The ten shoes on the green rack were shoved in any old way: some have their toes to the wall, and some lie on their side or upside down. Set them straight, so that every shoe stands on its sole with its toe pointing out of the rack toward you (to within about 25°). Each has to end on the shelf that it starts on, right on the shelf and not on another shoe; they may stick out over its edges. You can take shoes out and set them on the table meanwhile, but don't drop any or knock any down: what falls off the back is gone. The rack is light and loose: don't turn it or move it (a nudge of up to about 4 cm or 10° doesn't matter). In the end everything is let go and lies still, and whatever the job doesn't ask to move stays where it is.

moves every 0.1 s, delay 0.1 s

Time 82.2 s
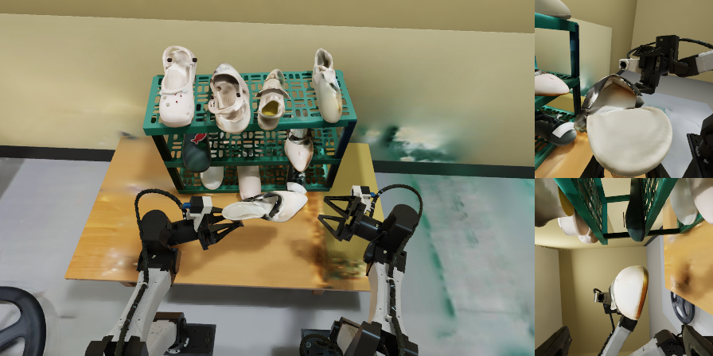C557 R539678345412501547500600498093 L485678336596498527526489404035

R498505496496500501500 L498486496508500500490
R498504496497500501500 L499486496508500500490
R498502497 L498486496508500500490
R499501497 L499486497508499500490
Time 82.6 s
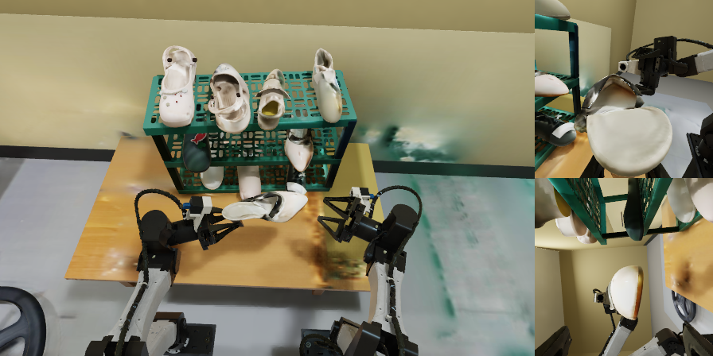C557 R539679344411501547499600496093 L485677336596498526526489404035

R499501497 L499486497508499500490
R499501497 L499486497508499500490
R498501497 L499486497508499500490
R498501497 L499486497508499500490
R499501497 L499487497508499500490
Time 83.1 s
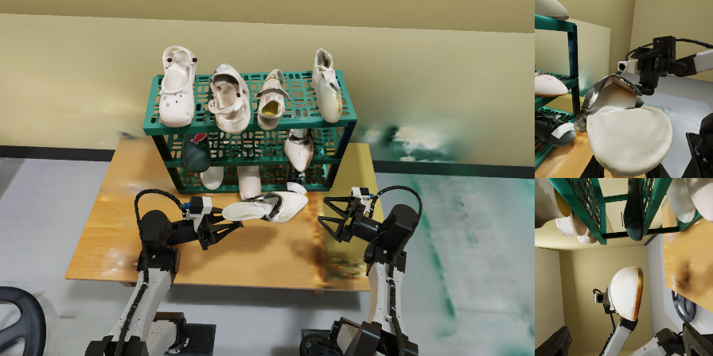C557 R539679344412501547499600496093 L485677336597498526526490404035

R499501497 L499487497507499500490
R498501497 L499487497507499500490
R498501497 L499487497507499500490
R498501497 L499487497507499500490
R498501497 L499487497507499500490
R498501497 L499487497507499500490
R499501497 L499487497507499500490
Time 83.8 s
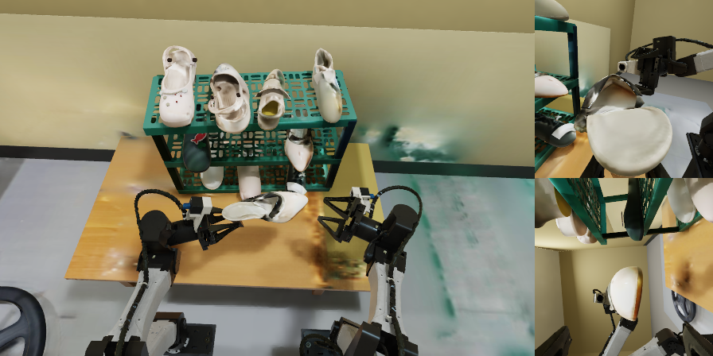C557 R539679344412501547499600497093 L485677336597497526526491404035

R499502498 L499489498506499500490
R499503499 L499493499504499500490
R499504499 L499498501
R499504499
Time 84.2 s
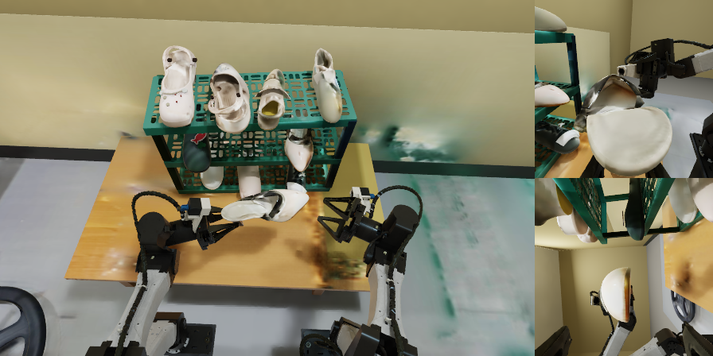C557 R539678344412501547500600497093 L485674335597496526526496403035

R499504500
R500503500
R500503500
R496503501496499500488 L499501501
R492503503495499499488
R486494508497498497492
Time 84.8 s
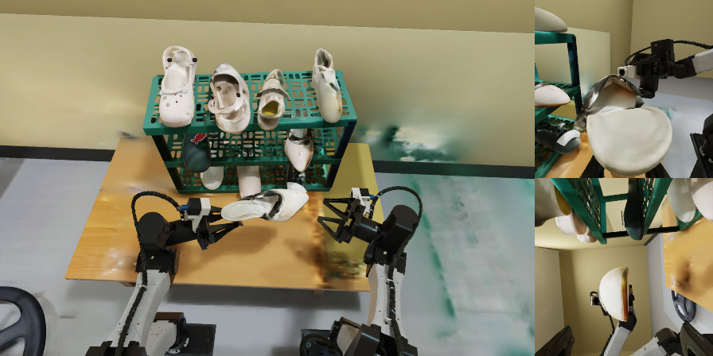C557 R539679344411501546499600496085 L485674335596496526526497403035

R481486512499497494500
R473487517501497494500
R467492519501496495500
R473500516500498497500
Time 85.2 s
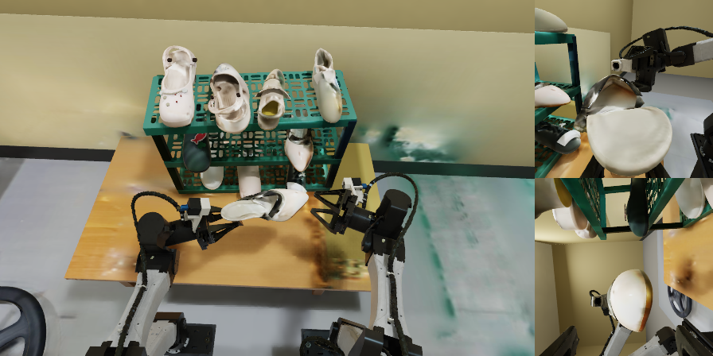C557 R531673346409505541504600498081 L485674335596496526526497403035

R478502515499500499500
R480500513500501500500
R480501510499500500500
R481505508498499501500
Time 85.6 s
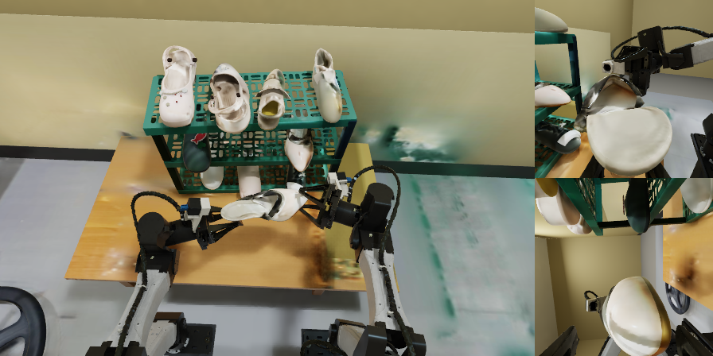C557 R523673349407506537506600499081 L485674335596496526526497404035

R488508508496500500500
R492508507497501500500
R495507506497501500460
R497506505498501500460
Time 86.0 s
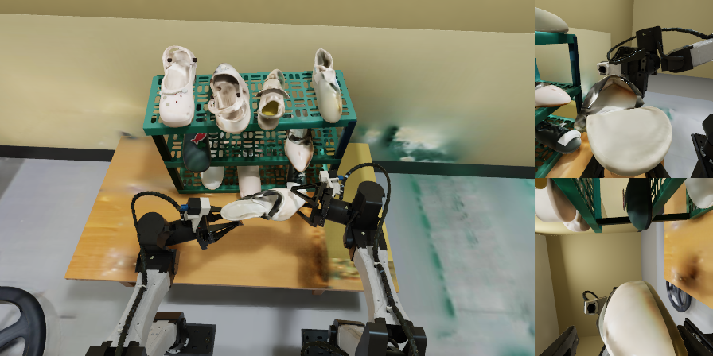C557 R519673350407506535506600498072 L485674335596496527526496404035

R498506505497501500460
R498505504498501500460 L501503499
R498506504498501500460 L500503499
R498505504498501500460 L500503499
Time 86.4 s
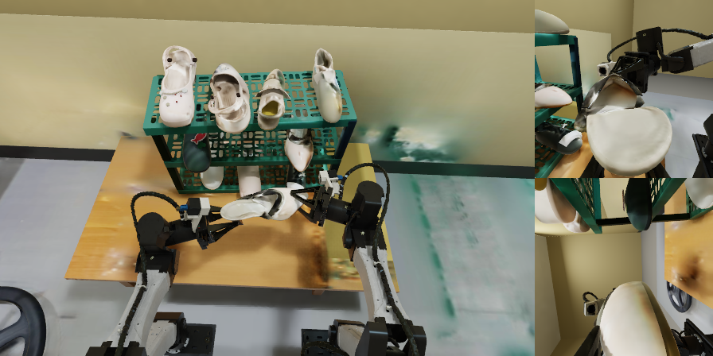C557 R519673350407506536505600497042 L485673335596495527527497404035

R498505504498501500460 L500503499
R498506504 L500503499498501500540
R498505504 L500503499498501500540
R498505503 L501503499498501500540
R498503502 L501504499497501500521
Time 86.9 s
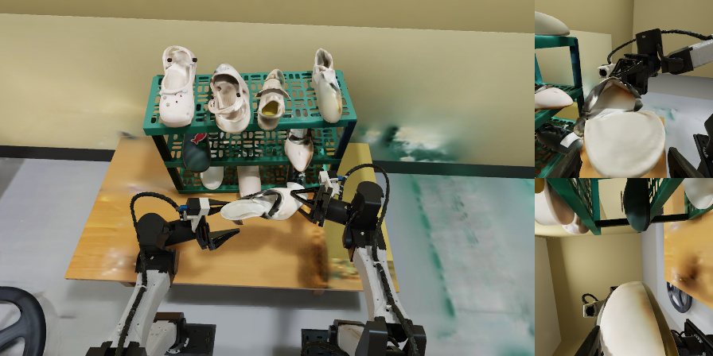C557 R519674350407506536505600496042 L485673335596495527527499404074

R498502502 L501505500497501500517
R498502502 L501505500496501500507
R498501502 L501506500496501500500
R498501502 L501506500496501500500
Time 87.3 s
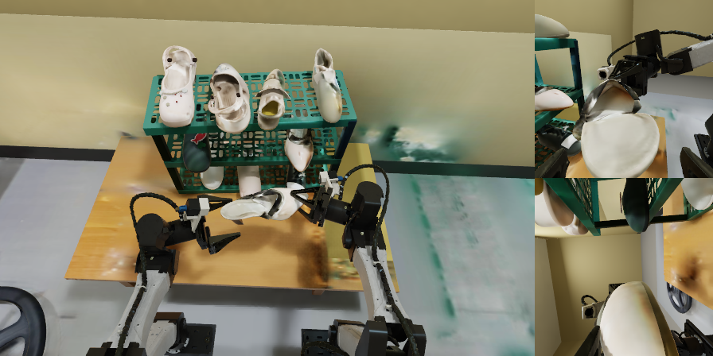C557 R519674351407507537506600496042 L485673335596495527527500404093

R498501502 L501506500496501500500
R498501502 L495507495493503499500
R498501502 L490509490491504498500
R498501501 L476511491491499497500
L468512493491494497500
L476508494494496498500
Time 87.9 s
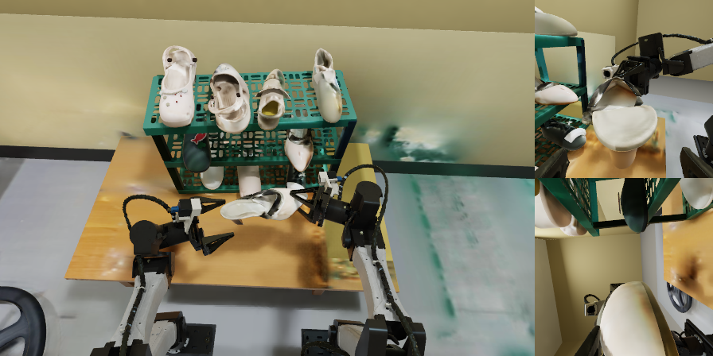C557 R519675351407507536505600495042 L479673335595493532532495405093

L487503490496495495500
L493501487497493492500
L490492483498490491500
L488478482501489491500
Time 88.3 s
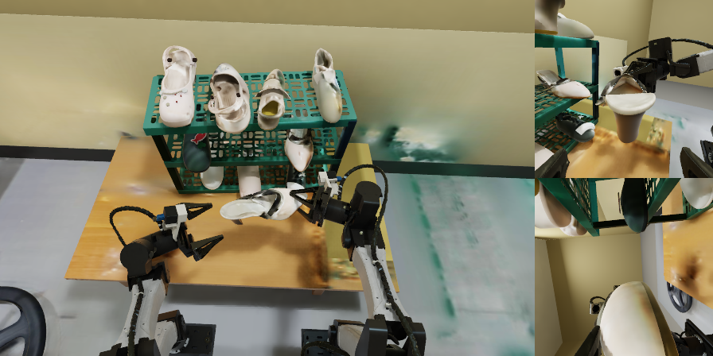C557 R519675351407507536505600495042 L473673332591490540540494409093

R500495506502504500490 L482469486502488495500
R501492512504509499490 L477470493500487497500
R502488517505513499490 L474469498499486498500
R502490514505511499490 L482479500496492498500
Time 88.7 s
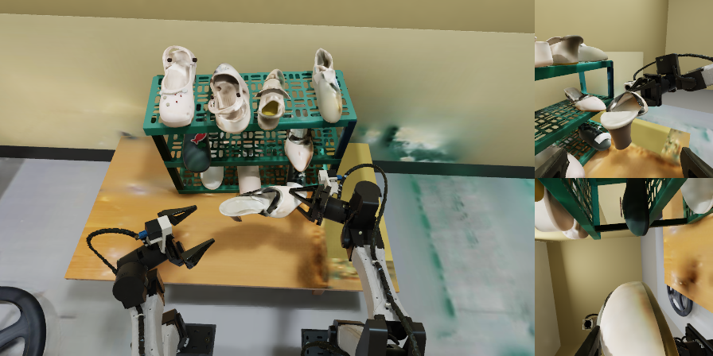C557 R518674353409507540506600496042 L467662327583483553554504416093

R501489516505514499490 L485478500499492498500
R498488518505518499490 L484475500502491499500
R498488517505518499490 L485475501503491499500
R498486520506522500490 L488479501503493499500
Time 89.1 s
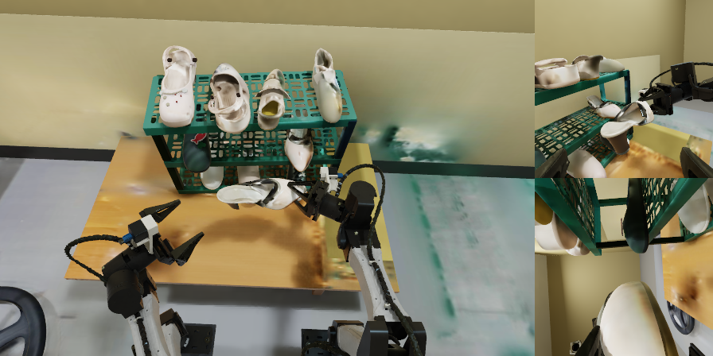C557 R517674357414508551507600496042 L461653326576480562564511424093

R500484525506526501490 L490485502501495497500
R499488528505529502490 L491491504499497496500
R501492529503531502490 L493495505497498495500
R507491523504525502490 L494498507496499494500
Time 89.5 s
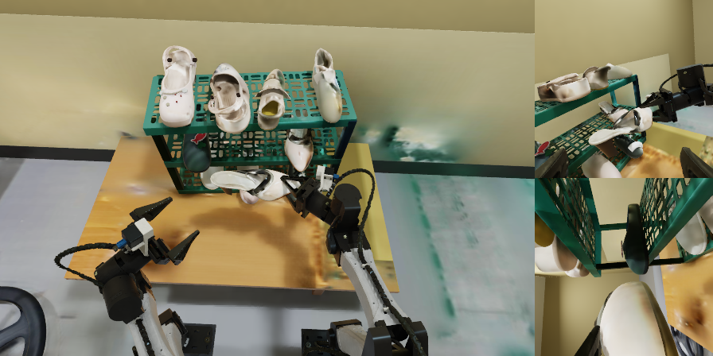C557 R513674363426509566507600495042 L460649324573479564568519429093

R507489521504524502490 L493499508495500494500
R505486520505522502490 L493499508495500494500
R503485519506521502490 L493500508495500494500
R500485514506515503490 L493500508495499494500
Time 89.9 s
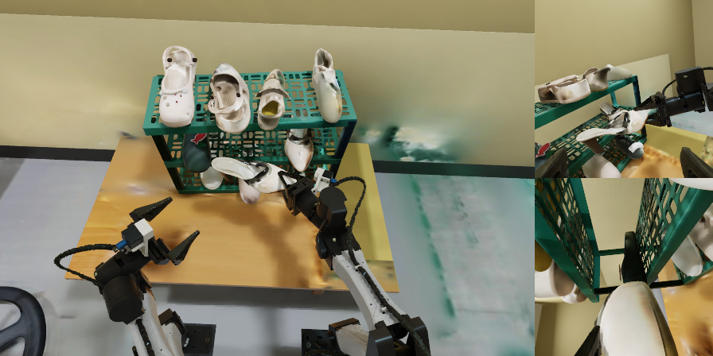C557 R511676367440511579507599492042 L460648324573478564568520429093

R502482512507512503490 L493500508495499494500
R502478509508510503490 L493500508494499494500
R499477507508508503490 L493500508494500494500
R496476506508506504490 L493500508495500494500
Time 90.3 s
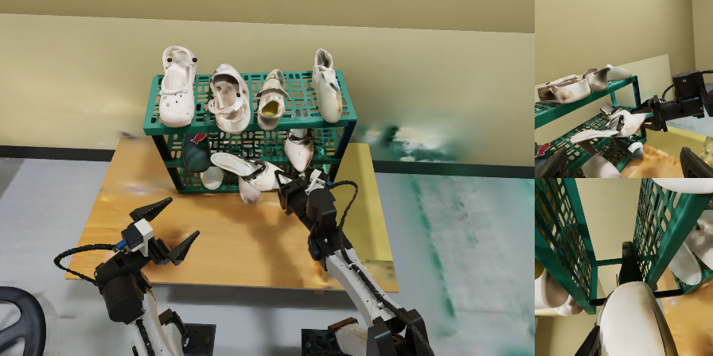C557 R510678369447512584507599490042 L460648324573478564568519429093

R498476506508505504490 L493500508495500494500
R501475506508505504490 L492501509495499494500
R503474506508504504490 L492501509494499493500
R503473505508503504490 L492501509494499493500
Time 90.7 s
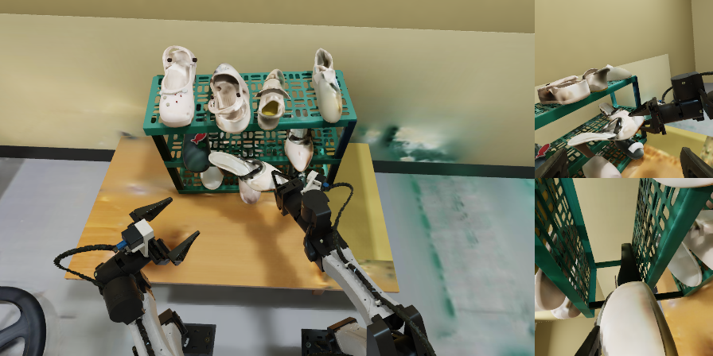C557 R508678370449512585507599490042 L460648324574478564568520429093

R503473504508503503490 L492501509494499494500
R502473504508502503490 L493501509495499494500
R502473504508502503490 L493501508495499494500
R502473504508502503490 L493501508495500494500
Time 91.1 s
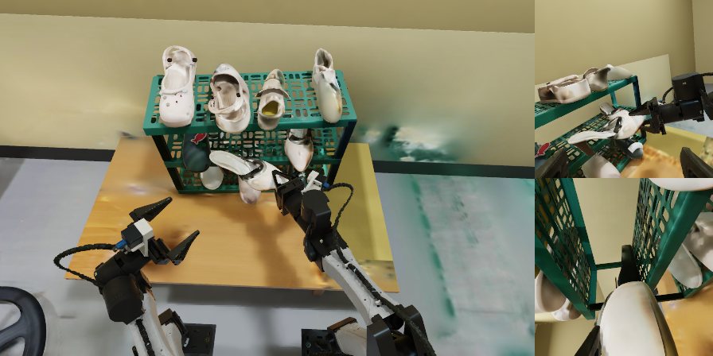C557 R508678370450512586507599490042 L460648324573478565568519429093

R502473504508502503490 L493501508495500494500
R502473504508502503490 L493501509495500494500
R502473504508502503490 L492501509494500493500
R502473504508502503490 L492501509494500493500
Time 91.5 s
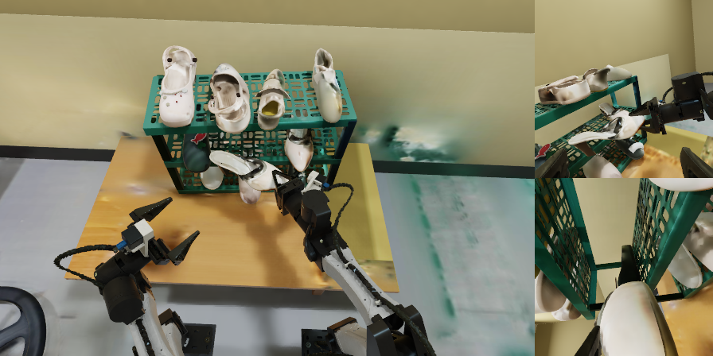C557 R508678370450512586507599490042 L460648324573478564568520429093

R501475503508501503490 L492501509494500493500
R501480502507501503490 L492501509494499493500
R501488501504501502490 L493501509494499494500
R501494501 L493501509494499494500
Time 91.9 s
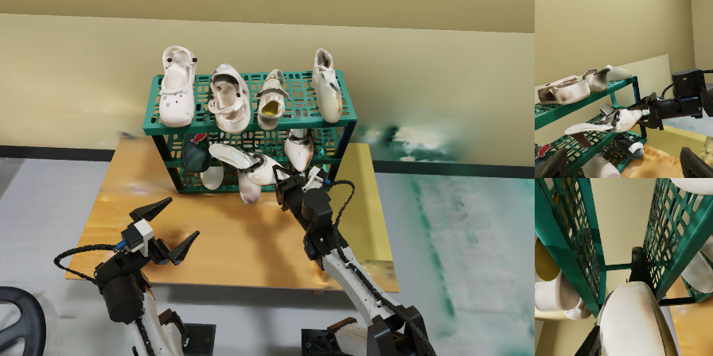C557 R509673371451506587504600496042 L460648324574478564568520429093

R501496500 L492501509494499494500
R500496500 L492501509494500494500
R500496500 L493501509495500494500
R500496500 L493501509495500494500
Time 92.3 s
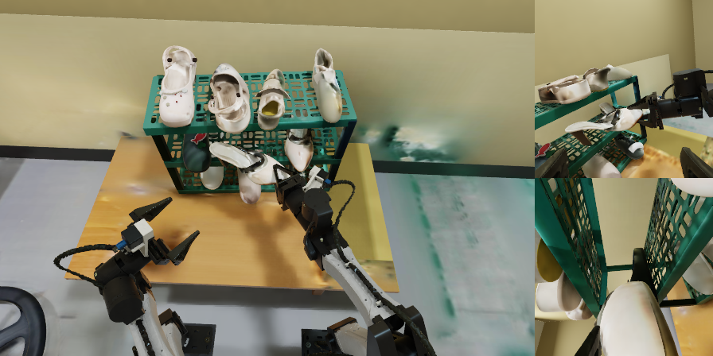C557 R509673371452506587504600496042 L460648324573478564568520429093

R500496500 L493501508494500494500
R500496500 L493501508494500494500
R500496500 L493501508494500494500
R500497500 L493501509494500494500
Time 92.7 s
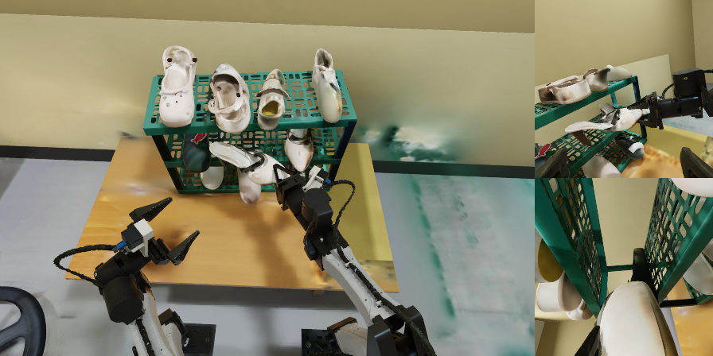C557 R509672371452505587504600496042 L460648324573478564568520429093

R500498500 L493501509494500494500
L493501509494500494500
L492501509494500493500
R507501502502506499490 L493501509494500494500
R513503505503513499490 L493501509494500494500
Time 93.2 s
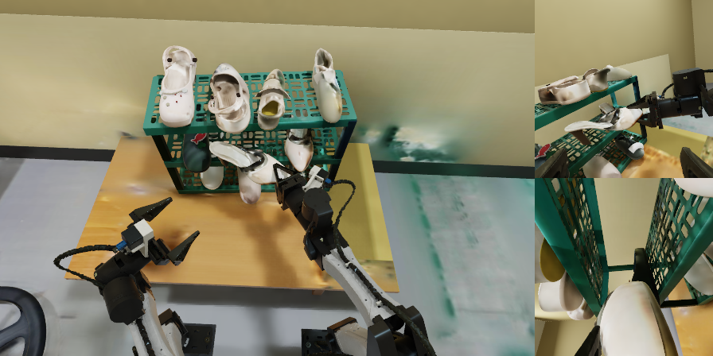C557 R509672371452505588504600497042 L460648324573478564568520429093

R509513503502520497490 L492501509494500493500
R504524501500524496490 L493501509494500493500
R499525503500526496490 L492501509494499493500
R500522509500529497490 L492501509494499493500
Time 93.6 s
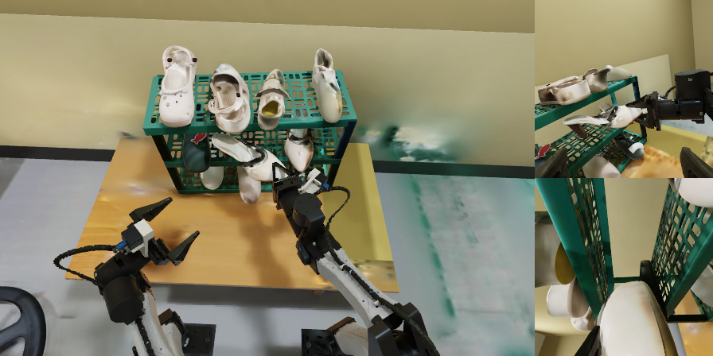C557 R507671371465501594503600500042 L460648324574478564568520429093

R502516513500532497490 L490500515495498493500
R502508514502533498490 L487500522496497493500
R499500515504532499490 L486500530495496491500
R498500515504532499490 L486501535493495489500
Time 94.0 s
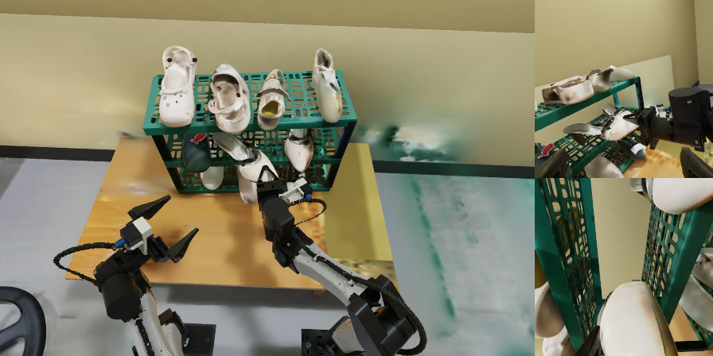C557 R501677374489502599505600499042 L459648326572477565569519430093

R495506516503532497490 L487504541491493489500
R493512517501531496490 L487507545489491489500
R491519518499530495490 L490511549487487490500
R490523519498529494490 L491515553484485491500
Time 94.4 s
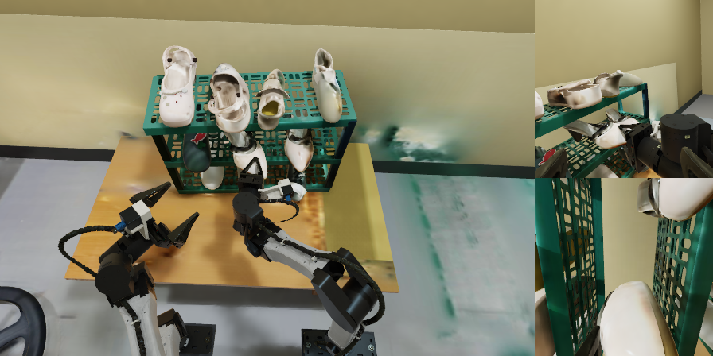C557 R495677381517496598504600503041 L459645334569473567572512431093

R489527521497527494490 L497518555481483494486
R487531523496524494490 L502520556479481497486
R493527515495518493490 L501522545481484500493
R495527512494513493490 L506521540480483503500
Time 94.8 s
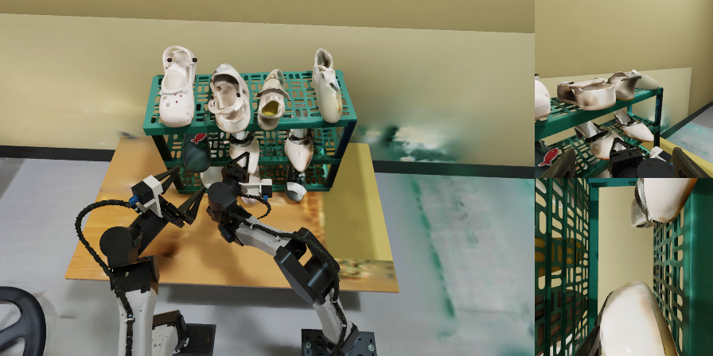C557 R489682389542494591502600505041 L463643346561476576578501438079

R495527511494510493490 L511519539480482505500
R495527510494507493490 L523513537479482506500
R495531508492504491490 L524513536478481508500
R499531504491502489490 L521517534477478510500
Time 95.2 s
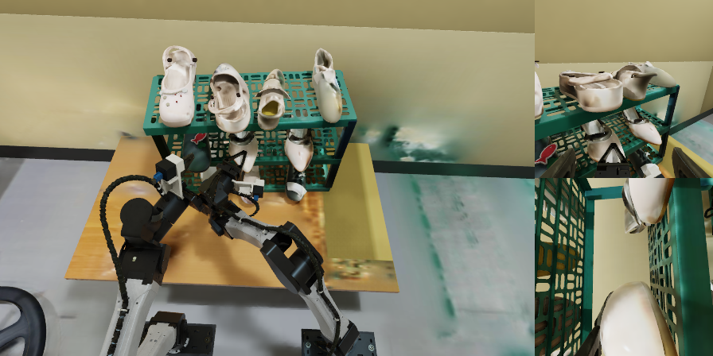C557 R487685393551495586500600506041 L471642356552488585585495447079

R499526504492501489490 L521520532477477511500
R498529504490500487490 L523519527477476512500
R498537505488499484490 L525517525478475512500
R498535505488499484490 L513519517482480510500
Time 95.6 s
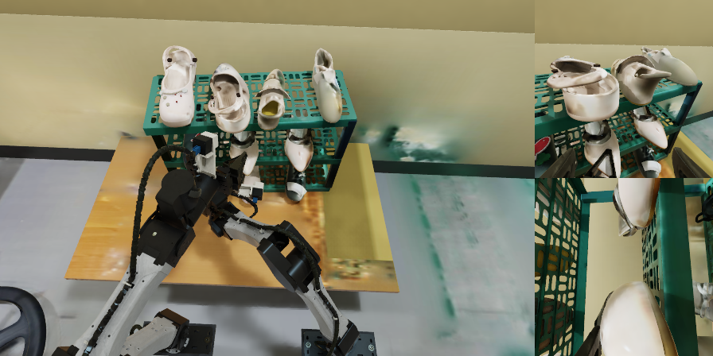C557 R487689393553495585501600505041 L483640364537506593593493463079

R498532505488499485540 L513520514484481509500
R499528504489499486540 L516517512485481509500
R499525504490499487540 L523510511488485507500
R499525504490499487515 L529511511490488506500
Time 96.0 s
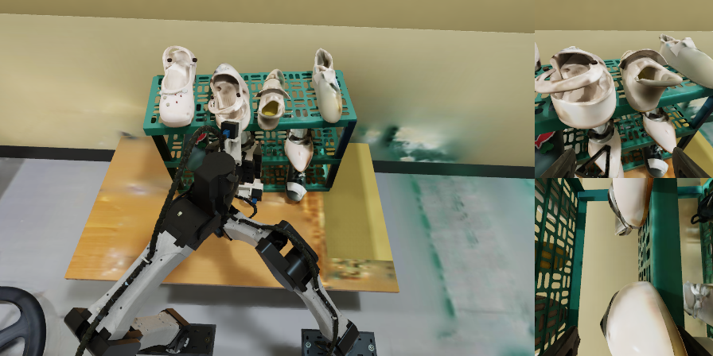C557 R487691393553495585503600503081 L492639369521518596598496480079

R499525504489499486510 L528513511491488506500
R499526504489499486500 L530508512492489506500
R500526503489499486500 L529508509494492505500
R501525502489500486500 L523510508494494504500
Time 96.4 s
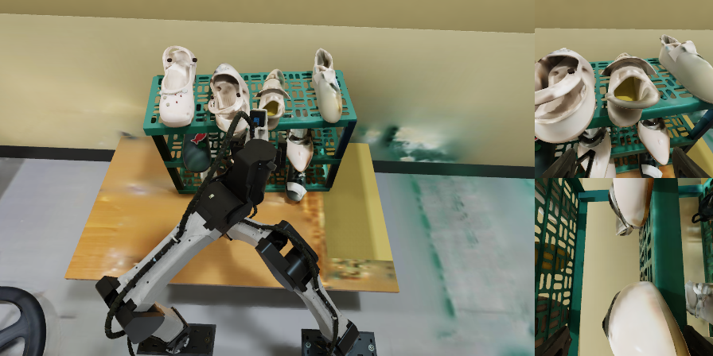C557 R487690393553495585502600504093 L502637373510522597599497490079

R498525494489501486500 L513512503495496504500
R496525486489501485500 L508512501495498504500
R486527476489498484500 L506515499495500504500
R476530469489494483500 L507514499495501504500
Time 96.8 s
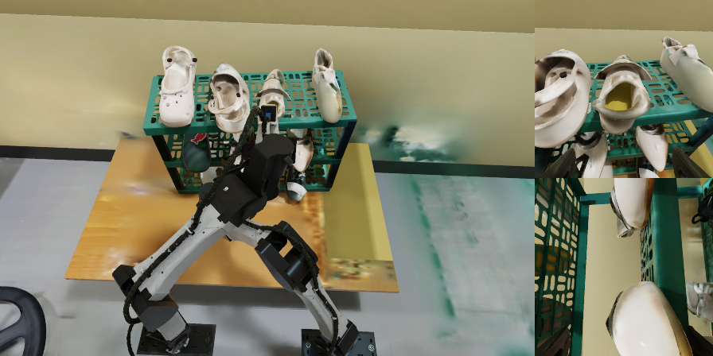C557 R486690391554495584501600505093 L505636375505523597600497495079

R471530466489491483500 L508515500496501504500
R484525468489485482500 L508515500496501504500
R498520471489481480500 L508514500496501504500
R517513476489476481500 L509515500496502504500
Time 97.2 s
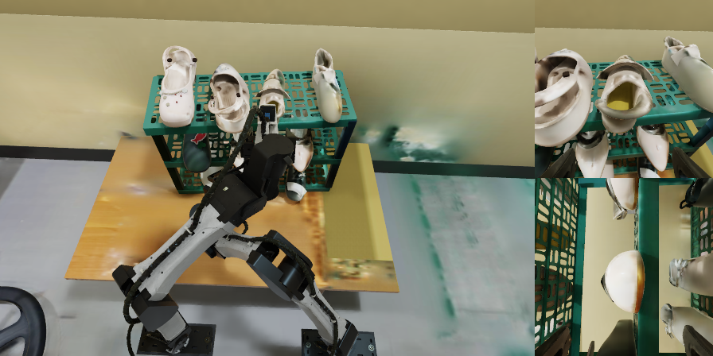C557 R478694379544495590506600503093 L504636374505523597600497496079

R525508482488473484500 L509515500496502504500
R530510486486471485500 L509515500496502504500
R533515490484471485500 L509515500496502504500
R521526495485478484500 L509515500496502504500
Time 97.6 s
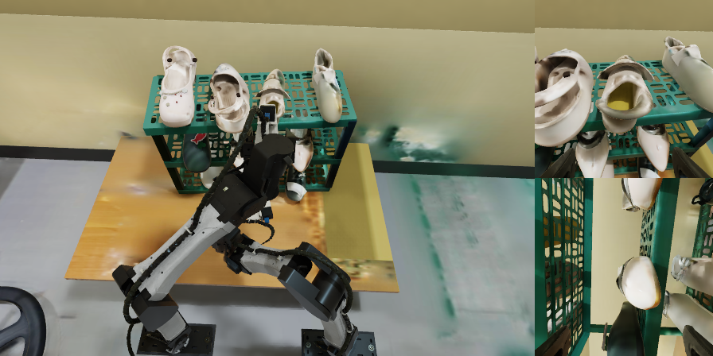C557 R487687372522495598509600503093 L504636374504523597600497496079

R519529495484478484500 L509515500496502504500
R520533494482476483500 L509514500496502504500
R521536493482478483500 L507513500496501504500
R528529493482477486500 L504510501497501503500
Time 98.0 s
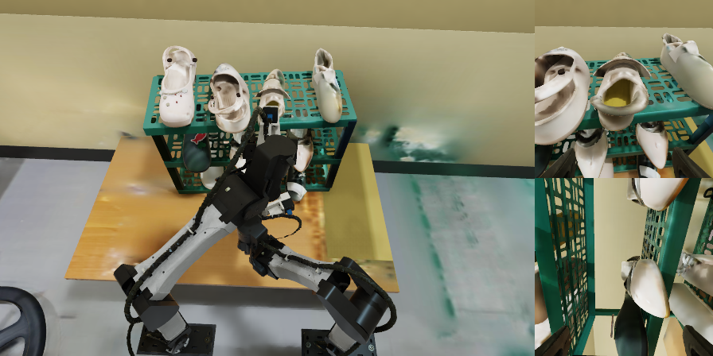C557 R496682370503499600510599501093 L506638374505524597600499495079

R527532490481474486500 L502506500
R519544490480478484500 L501503500
R518545486479476485500 L501503500
R517549483478472485500 L501503500
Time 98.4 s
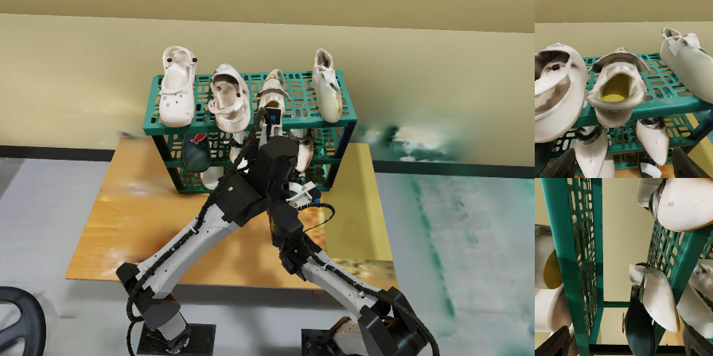C557 R508675370486501599511599501093 L507639374505525597600500495079

R525547480478471486500 L501503500
R530540477480472489500 L501503500
R521532475483473492500 L501503500
R514529475485474494500 L501503500
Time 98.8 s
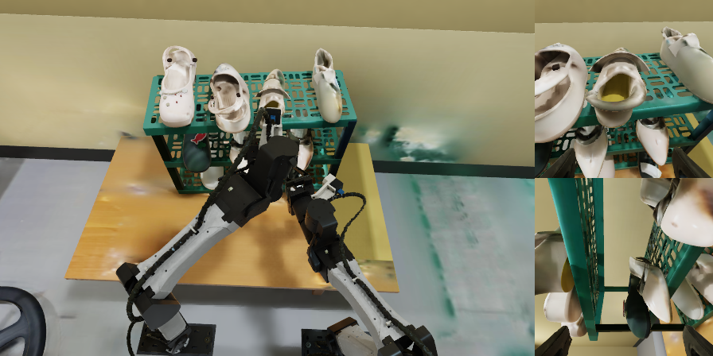C557 R520671367468505595513599499093 L506639374505525597600500495079

R508528478486477495500 L501502500
R510521481489481496500 L501502500
R511514484491485497500
R513511486493488497500
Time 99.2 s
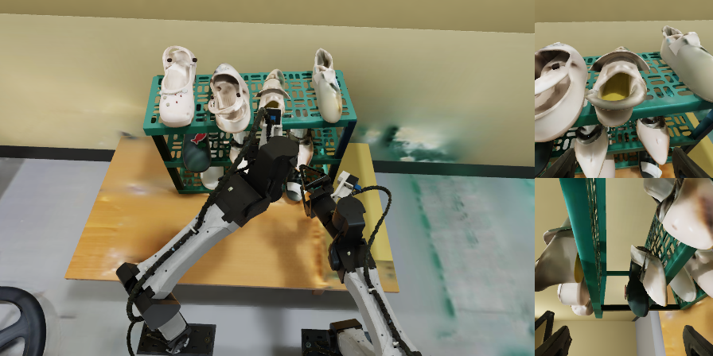C557 R527668363454506588513599500093 L506639374505526596600501495079

R511512488493490497500
R506518490492492497500
R504521492491494497500
R504521493491496498500
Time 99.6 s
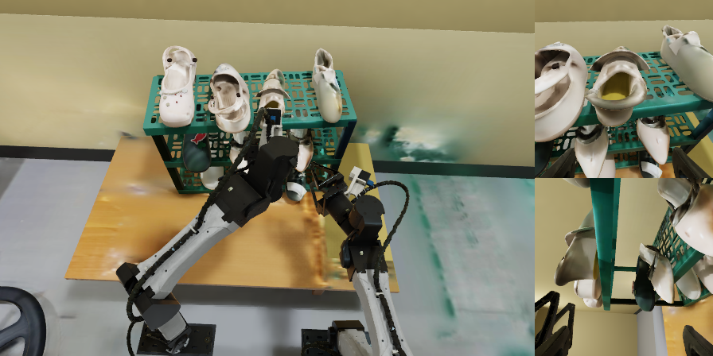C557 R532663361449503586513599505093 L506639374505526596600501495079

R507520494492497498500
R507519495492498498500
R506520496492498498500
R506519497492498498500
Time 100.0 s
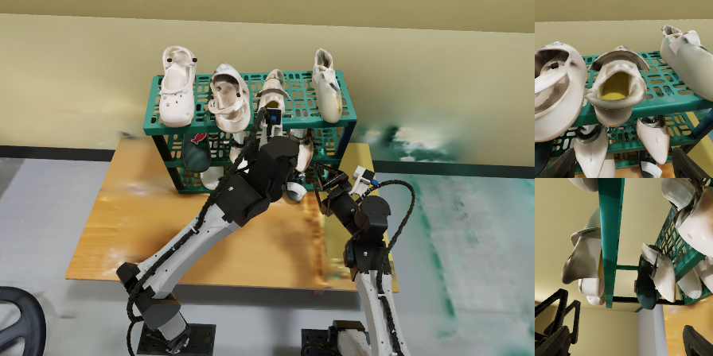C557 R534661361448501585513599506093 L507640374505526596600501495079

R506519497492499498500
R506520497492499498500
R503522497492499498500
R502524497491499498500
